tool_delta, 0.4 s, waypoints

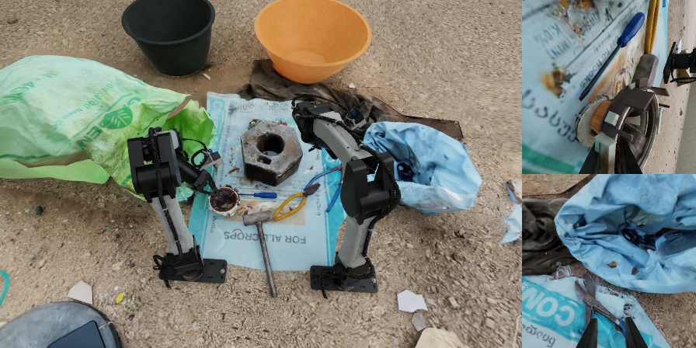R 296 719 519, 79 59 20, 36 -18 -92, 24. L -133 839 407, 73 60 -33, 46 -79 -42, 17. Camera 894, 2 87 50, 100 -2 0

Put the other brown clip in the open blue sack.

R472502429526496485501 L500500500500500500494
